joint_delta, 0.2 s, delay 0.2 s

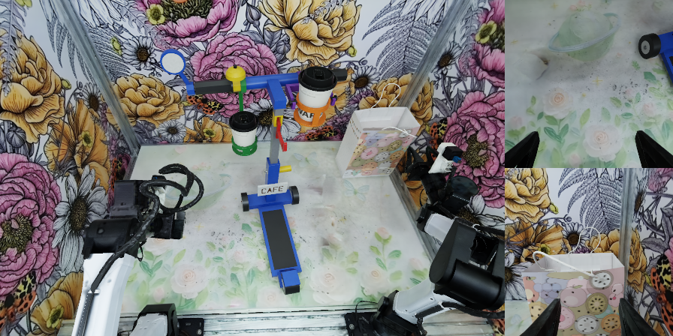R joints -33 90 43 58 -33 7, 425 -466 284, 99 1 17, 2 -100 -2, 56. L joints 2 54 66 -67 5 8, 234 296 236, 57 -8 -82, -14 -99 0, 94. Camera -109 72 860, 64 -2 -77, -3 -100 0

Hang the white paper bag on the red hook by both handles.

R501573486636505521491 L500500500500500500501
